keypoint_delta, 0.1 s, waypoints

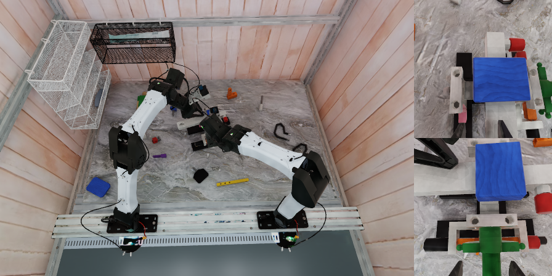R 29 801 470, -13 78 61, 97 -2 24, 41. L -37 786 570, 68 73 9, 24 -10 -97, 28. Camera 966, -1 87 49, 100 1 0

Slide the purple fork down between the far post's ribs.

R510496485502514482510511487 L487487509495505525494496516
